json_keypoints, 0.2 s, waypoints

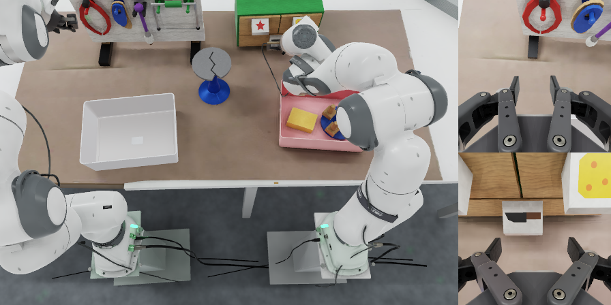R 671 -220 83, 59 1 -81, 3 -100 1, 88. L 527 482 343, 49 4 -87, 8 -100 0, 44. Camera -192 -12 1110, 38 1 -92, 0 -100 -1
{"right": {"points": [600.5, -221.5, 179.7, 669.3, -166.0, 82.3, 672.6, -273.6, 82.8]}, "left": {"points": [467.4, 477.6, 447.4, 529.2, 450.7, 343.1, 524.0, 514.3, 343.1]}}

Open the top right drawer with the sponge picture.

{"right": {"points": [586.5, -263.5, 231.3, 646.0, -207.6, 128.2, 650.1, -315.1, 128.5]}, "left": {"points": [467.6, 477.8, 447.4, 529.4, 451.0, 343.1, 524.3, 514.3, 343.2]}}
